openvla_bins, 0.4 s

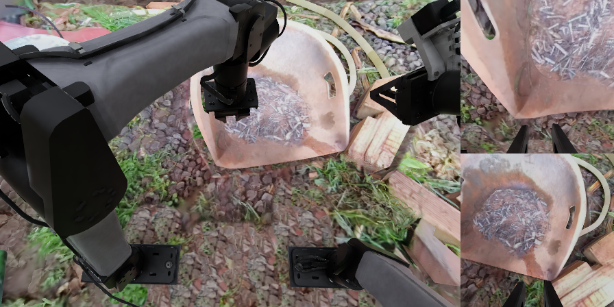R 267 -109 379, -26 -28 92, 92 -37 15, 19. L 1 -85 499, 0 35 94, 99 -10 3, 24. Camera 590, -2 -37 -93

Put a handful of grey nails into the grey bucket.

128 128 128 128 128 128 55 151 149 178 126 119 115 68
